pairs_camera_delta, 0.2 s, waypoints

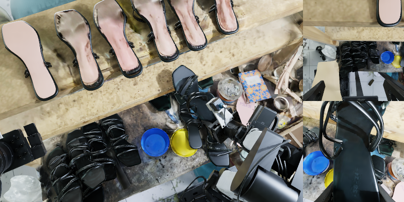R 206 58 838, -47 -30 83, 77 -61 21, 59. L -289 97 510, -17 -1 98, 91 -37 16, 95. Camera 1056, 0 -38 -92

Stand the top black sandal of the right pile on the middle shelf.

R: position x=-28 y=-20 z=+0 rotation rx=-2.6 ry=+1.2 rz=+2.3 grip=-41 | L: grip=+1
